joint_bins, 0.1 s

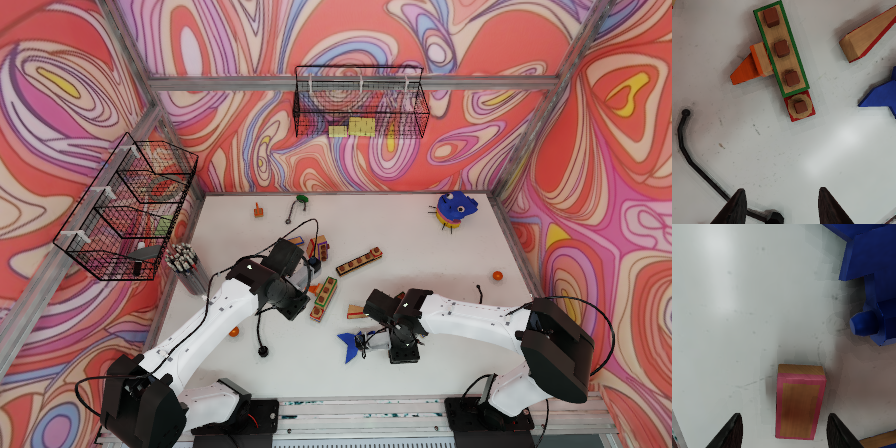R joints 55 91 54 -55 0 -37, 141 -98 42, -2 -2 -100, 100 4 -2, 52. L joints -29 72 59 -58 3 13, 231 164 146, 24 -21 -95, -68 -73 -1, 45. Camera -116 69 891, 63 -1 -78, -1 -100 0

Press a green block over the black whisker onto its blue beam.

128 129 126 132 128 128 145 128 128 128 128 128 128 127
